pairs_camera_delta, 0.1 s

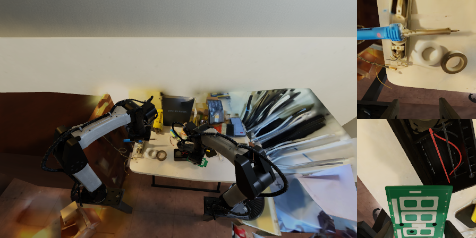R 98 215 795, 0 65 76, 44 -68 59, 55. L -188 114 770, -3 62 78, 100 0 4, 45. Camera 826, 2 -62 -79

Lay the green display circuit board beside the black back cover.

R: position x=+23 y=-4 z=-8 rotation rx=+2.4 ry=+8.9 rz=+14.0 grip=-5 | L: position x=+0 y=+0 z=+0 rotation rx=+0.0 ry=+0.0 rz=+0.1 grip=-1
